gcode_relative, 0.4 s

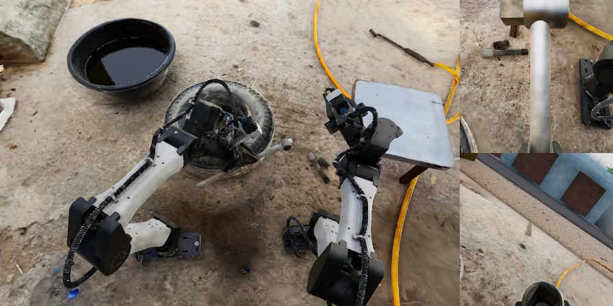R 301 -246 337, 95 31 10, 21 -81 55, 22. L 178 -34 235, -2 -85 -52, -97 -11 22, 13. Camera -181 39 879, 50 -2 -86, -5 -100 -1

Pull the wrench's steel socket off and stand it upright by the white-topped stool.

T1 G91 G1 X18.8 Y-62.4 Z21.3 A15.1 B12.7 C-11.0 S0.0
T2 G91 G1 X35.1 Y-62.8 Z-58.2 A16.4 B4.1 C23.9 S0.0
